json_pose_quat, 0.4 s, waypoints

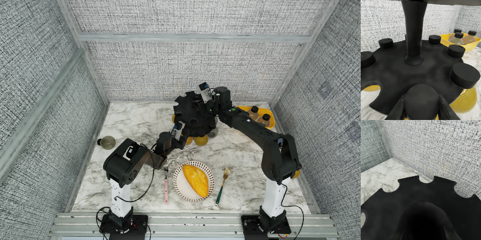R 519 -18 252, 70 61 -39, 65 -76 -1, 38. L 417 38 116, 77 -61 -20, -61 -79 6, 40. Camera -126 66 888, 63 0 -77, 0 -100 0
{"right": {"position": [0.519, -0.018, 0.252], "rotation": [0.198, -0.782, -0.286, -0.518], "gripper": 0.038}, "left": {"position": [0.417, 0.038, 0.116], "rotation": [0.226, 0.740, -0.231, 0.589], "gripper": 0.040}}

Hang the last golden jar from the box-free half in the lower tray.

{"right": {"position": [0.520, -0.018, 0.252], "rotation": [0.203, -0.781, -0.290, -0.514], "gripper": 0.032}, "left": {"position": [0.408, 0.024, 0.120], "rotation": [0.139, 0.770, -0.121, 0.611], "gripper": 0.035}}
